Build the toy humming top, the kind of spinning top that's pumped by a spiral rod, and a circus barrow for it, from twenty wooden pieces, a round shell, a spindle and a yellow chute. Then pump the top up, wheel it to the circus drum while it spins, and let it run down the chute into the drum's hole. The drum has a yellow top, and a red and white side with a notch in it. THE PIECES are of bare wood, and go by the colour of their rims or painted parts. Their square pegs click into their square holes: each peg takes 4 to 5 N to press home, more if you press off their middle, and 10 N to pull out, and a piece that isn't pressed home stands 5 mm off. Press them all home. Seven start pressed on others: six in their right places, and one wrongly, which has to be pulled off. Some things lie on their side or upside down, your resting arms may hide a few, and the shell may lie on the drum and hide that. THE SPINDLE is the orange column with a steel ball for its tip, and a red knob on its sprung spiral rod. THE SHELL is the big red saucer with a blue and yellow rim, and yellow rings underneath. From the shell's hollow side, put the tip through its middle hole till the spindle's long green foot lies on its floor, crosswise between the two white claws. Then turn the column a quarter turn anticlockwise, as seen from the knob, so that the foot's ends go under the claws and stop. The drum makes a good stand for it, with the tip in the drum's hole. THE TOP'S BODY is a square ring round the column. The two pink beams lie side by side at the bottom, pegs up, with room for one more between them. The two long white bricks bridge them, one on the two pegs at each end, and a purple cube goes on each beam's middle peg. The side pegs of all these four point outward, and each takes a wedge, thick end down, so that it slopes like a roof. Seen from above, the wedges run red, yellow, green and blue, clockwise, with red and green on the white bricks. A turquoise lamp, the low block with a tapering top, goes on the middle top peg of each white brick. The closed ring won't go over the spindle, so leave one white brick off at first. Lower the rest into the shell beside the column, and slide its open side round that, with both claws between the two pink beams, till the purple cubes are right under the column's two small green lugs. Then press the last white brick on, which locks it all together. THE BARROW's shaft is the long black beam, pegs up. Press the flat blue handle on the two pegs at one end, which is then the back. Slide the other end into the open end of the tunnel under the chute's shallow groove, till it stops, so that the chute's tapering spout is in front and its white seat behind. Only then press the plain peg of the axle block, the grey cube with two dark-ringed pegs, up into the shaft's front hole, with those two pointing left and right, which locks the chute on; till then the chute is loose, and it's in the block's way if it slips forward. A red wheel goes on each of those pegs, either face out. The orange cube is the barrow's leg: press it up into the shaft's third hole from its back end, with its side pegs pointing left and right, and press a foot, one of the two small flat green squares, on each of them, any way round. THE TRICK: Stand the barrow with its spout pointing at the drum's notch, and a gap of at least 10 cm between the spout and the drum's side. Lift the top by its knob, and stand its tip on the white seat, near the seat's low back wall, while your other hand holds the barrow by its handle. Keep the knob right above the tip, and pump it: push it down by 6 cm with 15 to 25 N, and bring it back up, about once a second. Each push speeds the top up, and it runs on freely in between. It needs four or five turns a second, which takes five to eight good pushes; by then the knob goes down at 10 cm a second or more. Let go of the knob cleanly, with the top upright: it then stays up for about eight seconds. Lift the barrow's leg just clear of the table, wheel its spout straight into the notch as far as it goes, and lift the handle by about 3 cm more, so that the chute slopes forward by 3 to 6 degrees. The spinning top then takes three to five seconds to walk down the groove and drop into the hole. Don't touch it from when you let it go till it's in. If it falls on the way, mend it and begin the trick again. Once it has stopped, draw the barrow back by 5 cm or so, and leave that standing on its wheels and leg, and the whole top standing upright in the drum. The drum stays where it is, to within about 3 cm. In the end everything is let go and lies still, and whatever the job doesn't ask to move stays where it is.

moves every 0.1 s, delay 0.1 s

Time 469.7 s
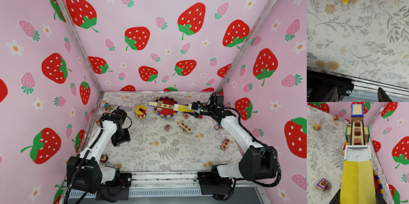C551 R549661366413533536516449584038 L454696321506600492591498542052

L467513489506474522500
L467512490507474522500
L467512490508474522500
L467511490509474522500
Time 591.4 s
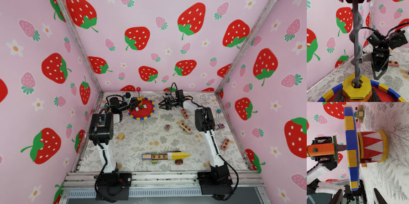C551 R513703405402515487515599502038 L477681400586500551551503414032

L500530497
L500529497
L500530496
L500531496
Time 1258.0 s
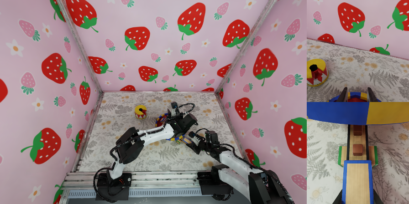C551 R562718333441567545561500580031 L529672371481529594598498520025

L509461483489514501490
L504477486489505500490
L501503488485498503490
L500532495494495506490
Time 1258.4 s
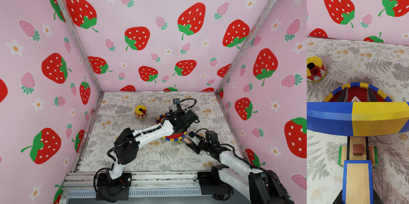C551 R562718333441567545561500580031 L532662370489540591599498513025

L500558499503494510490
L495570498509495511490
L496575497510498510490
L499546494496505507490
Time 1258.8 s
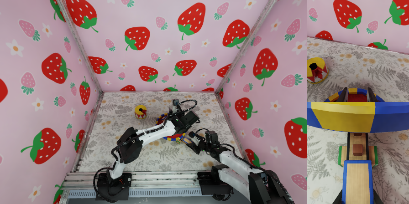C551 R562718333441567545561500580031 L529667372478526594597494524025

L502517493483510504490
L508490488482515504490
L510460484490514501490
L504479486489505501490
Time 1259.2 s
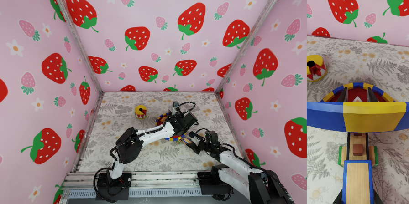C551 R562718333441567545561500580031 L531670371486536592599500516025

L501505488484498503490
L500531495494494506490
L500558499503494510490
L495570498510495511490
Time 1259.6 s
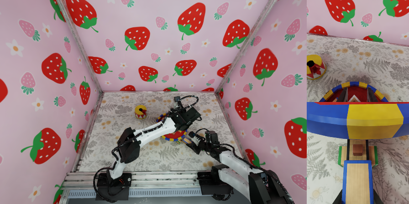C551 R562718333441567545561500580031 L532663370486540591599498516025

L496574497510498510490
L499545494497505507490
L503516493483511504490
L508489488482515504490
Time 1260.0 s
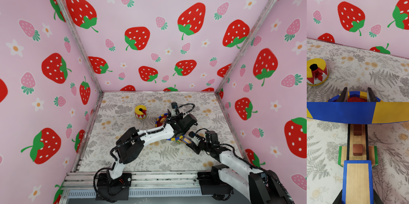C551 R562718333441567545561500580031 L529672371481530594598498520025

L509458484490514500490
L504477486489505501490
L501503488485498503490
L501532495494494506490
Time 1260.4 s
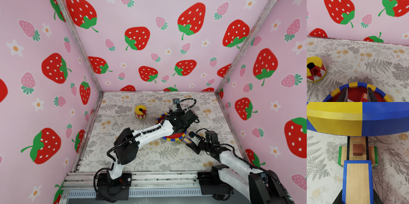C551 R562718333441567545561500580031 L531663370489539591599499513025

L500558499503494510490
L494569498510495511490
L496575497510498511490
L499546495496505507490
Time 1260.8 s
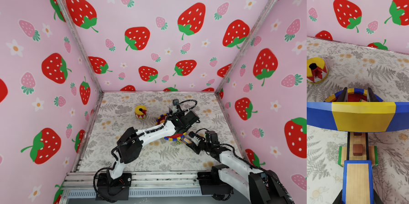C551 R562718333441567545561500580031 L529667372478526594597494524025

L503517493483511504490
L511488492482515504490
L516456492490514500490
L511459493496509499490
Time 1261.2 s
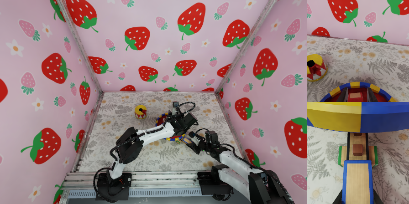C551 R562718333441567545561500580031 L532668371487537592599500514025

L504473493498506500490
L500488493499504501490
L499494494
L500494494
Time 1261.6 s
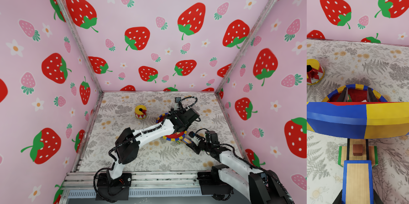C551 R562718333441567545561500580031 L534663371491538592600500510025

L499494494
L499494495
L498497497
L499501498
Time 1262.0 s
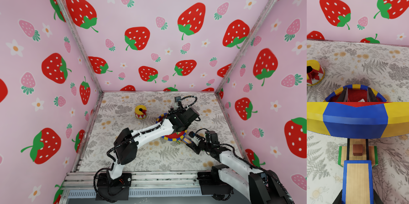C551 R562718333441567545561500580031 L533660370492538592600499509025

L501504498
L501504499
L502501499
L502501499
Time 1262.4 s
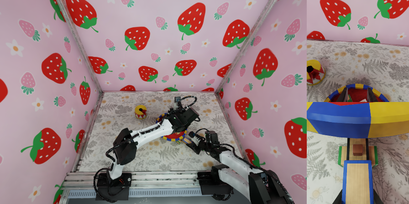C551 R562718333441567545561500580031 L533661370492538592600500509025

L501501500
hold
L497516497493495502490
L493530493486491504490
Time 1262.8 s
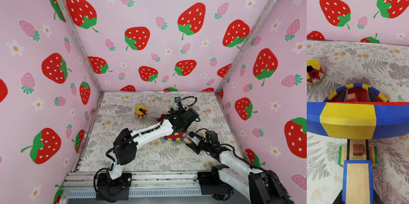C551 R562718333441567545561500580031 L532662369492539592600500509025

L496542497495490505490
L497554502506491507490
L494558503512493508490
L495563504512496507490
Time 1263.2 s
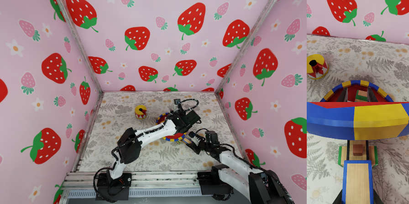C551 R562718333441567545561500580031 L531667369482533593598499519025

L497539504498502504490
L499513503485507502490
L504486498484512501490
L506457494491512499490
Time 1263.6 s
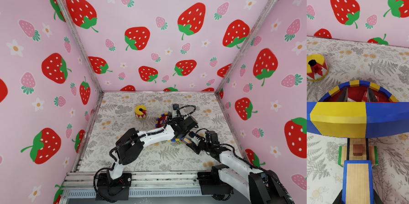C551 R562718333441567545561500580031 L531672369485535592599501515025

L502476494490504499490
L500502497485496502490
L499530503494493505490
L499555507504492509490
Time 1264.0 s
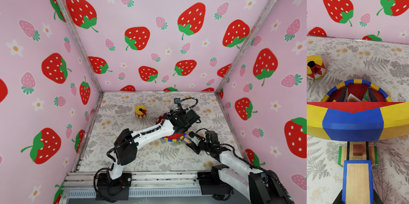C551 R562718333441567545561500580031 L533663368489541591599498512025

L493568505510494511490
L493574505511496510490
L497545503497503507490
L500516502483509504490
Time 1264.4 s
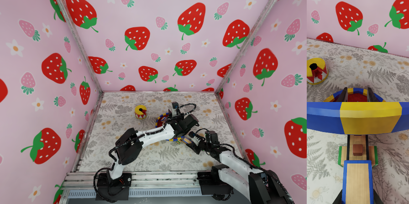C551 R562718333441567545561500580031 L529669370479524595597494523025

L506489497481513504490
L507459493489512501490
L503478494489503501490
L499504495485496503490
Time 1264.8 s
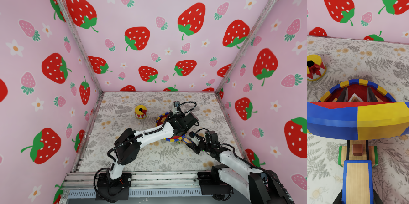C551 R562718333441567545561500580031 L532665368490538592599500511025

L498531502494493505490
L498554506504492509490
L493566506510494510490
L494571505511496509490
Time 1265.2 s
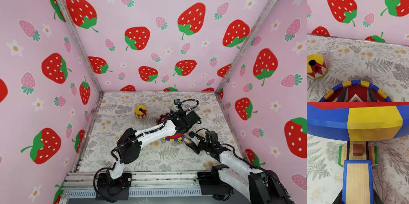C551 R562718333441567545561500580031 L531667369482532593598498520025

L496542503497503506490
L500513502484508503490
L505486497483513503490
L507456493490512500490
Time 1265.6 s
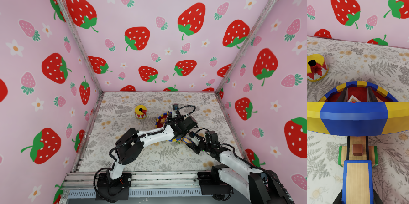C551 R562718333441567545561500580031 L531672369485535593599501515025

L503476494489504500490
L500503496485496502490
L499532503494493506490
L498559506503492510490
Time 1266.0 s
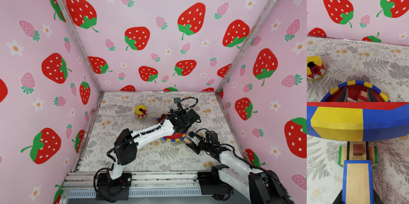C551 R562718333441567545561500580031 L533662368489540591599498513025

L493570505509494511490
L494575505510497510490
L497546503496503507490
L500517502483509505490
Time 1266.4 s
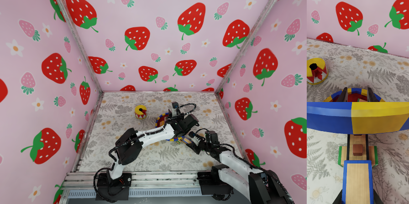C551 R562718333441567545561500580031 L529669370480524595597494523025

L506490497482513504490
L507460493490512500490
L503478494489504501490
L500504496484496503490
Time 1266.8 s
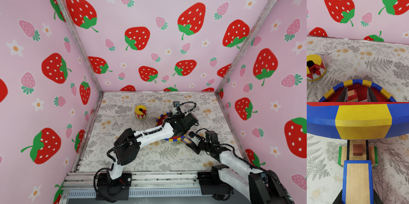C551 R562718333441567545561500580031 L532665368490538592599500511025

L499530503494493506490
L498556506504492509490
L492568505510494511490
L493573505510496510490
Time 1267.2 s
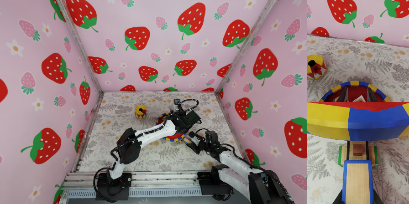C551 R562718333441567545561500580031 L531666369484535592598498518025

L497544503496503507490
L500514502483508503490
L505486496483513503490
L507456493490512499490
